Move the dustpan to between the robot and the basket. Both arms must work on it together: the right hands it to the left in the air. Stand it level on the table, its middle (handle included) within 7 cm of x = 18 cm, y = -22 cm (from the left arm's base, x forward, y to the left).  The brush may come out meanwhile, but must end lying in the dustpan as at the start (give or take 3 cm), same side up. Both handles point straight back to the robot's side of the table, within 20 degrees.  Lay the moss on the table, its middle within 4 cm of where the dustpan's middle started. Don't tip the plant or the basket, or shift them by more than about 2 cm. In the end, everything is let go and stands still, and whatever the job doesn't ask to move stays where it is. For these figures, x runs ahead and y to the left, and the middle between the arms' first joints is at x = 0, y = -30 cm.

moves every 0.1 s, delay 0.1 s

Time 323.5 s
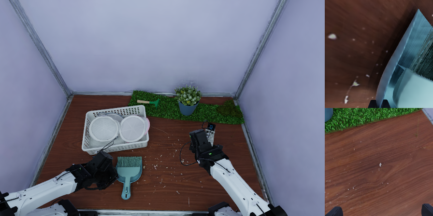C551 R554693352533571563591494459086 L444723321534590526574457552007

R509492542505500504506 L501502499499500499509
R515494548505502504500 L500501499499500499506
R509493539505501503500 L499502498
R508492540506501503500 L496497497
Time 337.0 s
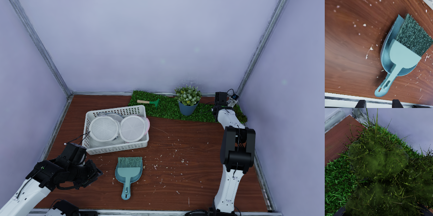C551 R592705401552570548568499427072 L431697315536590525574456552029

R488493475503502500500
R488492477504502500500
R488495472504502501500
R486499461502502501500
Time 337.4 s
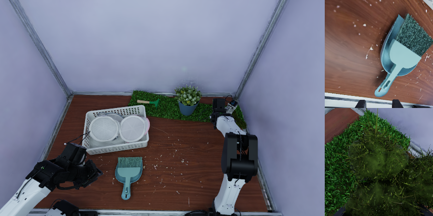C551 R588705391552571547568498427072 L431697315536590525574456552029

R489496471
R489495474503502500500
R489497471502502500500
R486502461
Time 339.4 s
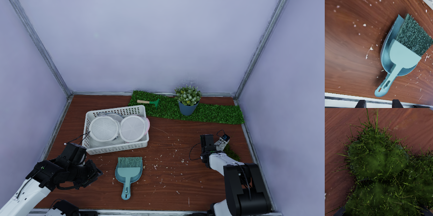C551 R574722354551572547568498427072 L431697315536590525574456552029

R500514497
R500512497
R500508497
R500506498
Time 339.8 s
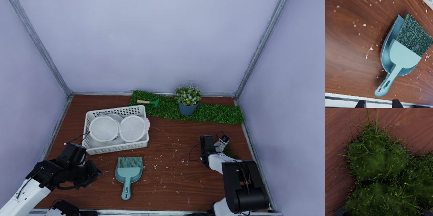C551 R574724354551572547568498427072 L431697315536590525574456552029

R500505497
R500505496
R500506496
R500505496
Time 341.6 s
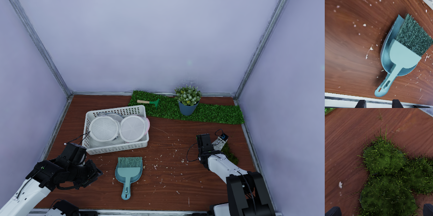C551 R568708353550569552569504428090 L431697315536590525574456552029

R500483479492503498500
R506503481490503498500
R504503487493502498500
R503500494496501499500
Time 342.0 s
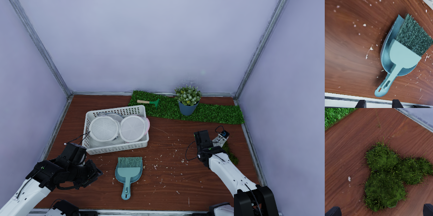C551 R567704348552571547568500426090 L431697315536590525574456552029

R502498497
R501497499
R500497501
R500498501
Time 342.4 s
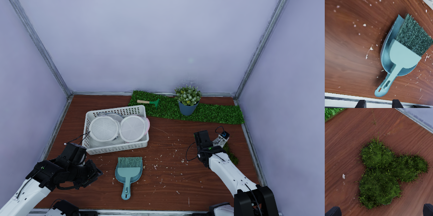C551 R567704347552572545567497426090 L431697315536590525574456552029

hold
hold
hold
hold
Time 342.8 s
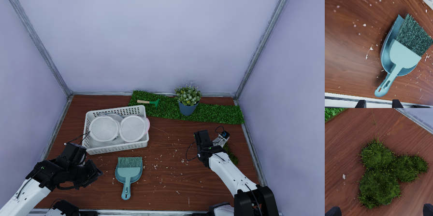C551 R567704347553572545567497426090 L431697315536590525574456552029

hold
hold
hold
hold
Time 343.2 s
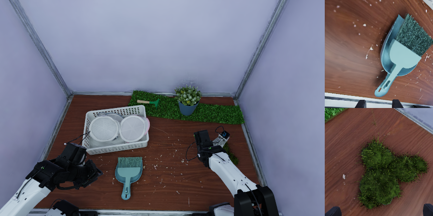C551 R567704347553572545567497426090 L431697315536590525574456552029

hold
hold
hold
hold
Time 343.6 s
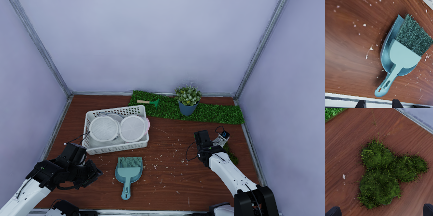C551 R567704347553572545567497426090 L431697315536590525574456552029

done
